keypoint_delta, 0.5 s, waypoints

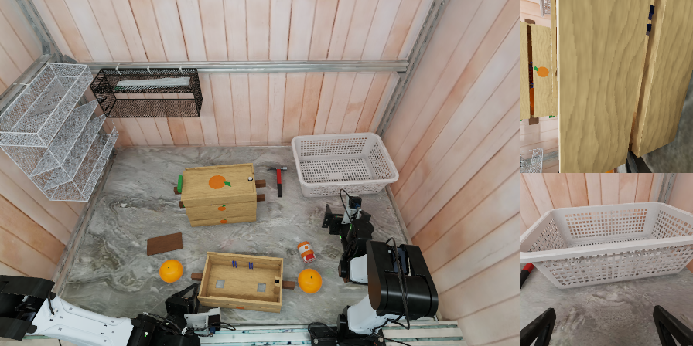R 274 783 491, 4 24 97, 100 3 -5, 94. L -183 832 238, 31 44 85, 4 88 -47, 32. Camera 882, 0 77 63, 100 0 0

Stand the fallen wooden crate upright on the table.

R500500500 L488495491500509493500495503
